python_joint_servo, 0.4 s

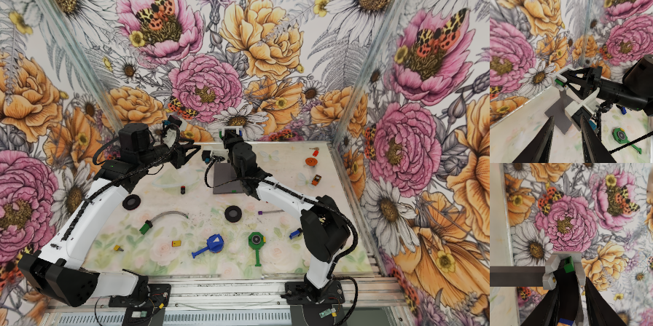R joints 39 102 77 24 21 -90, 460 -5 330, 95 31 1, -1 0 100, 35. L joints -17 79 84 -27 29 10, 362 103 381, 63 -71 -31, -75 -66 1, 38. Camera -140 -58 887, 64 -1 -77, -1 -100 0
right.servo_j([0.684, 1.773, 1.344, 0.423, 0.363, -1.570])
right.gripper.move(0.035)
left.servo_j([-0.295, 1.371, 1.467, -0.475, 0.514, 0.179])
left.gripper.move(0.038)

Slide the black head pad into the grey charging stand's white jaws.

right.servo_j([0.663, 1.618, 1.068, 0.741, 0.123, -1.292])
left.servo_j([-0.157, 1.307, 1.416, -0.746, 0.514, 0.483])
